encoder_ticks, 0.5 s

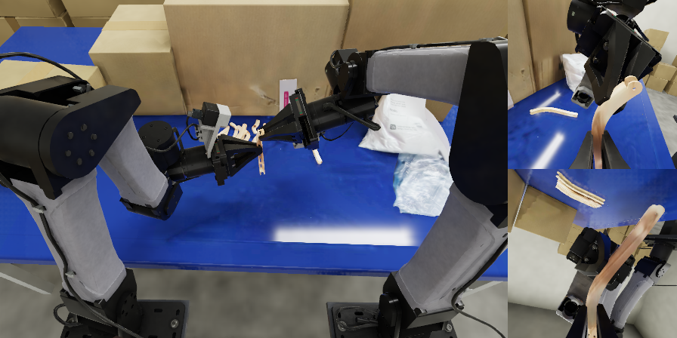R joints 10 101 71 -51 -70 75, 297 -11 181, -12 94 -32, -90 -24 -37, 10. L joints -14 108 23 89 59 -14, 294 8 140, 27 -96 1, -94 -27 20, 9. Camera -75 3 562, 60 1 -80, 1 -100 -1
2163,3197,2851,1469,1252,2904,10,1884,3282,2308,3056,2723,1890,9

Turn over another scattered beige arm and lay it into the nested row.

2163,3197,2851,1475,1253,2904,38,1887,3285,2308,3060,2731,1889,0
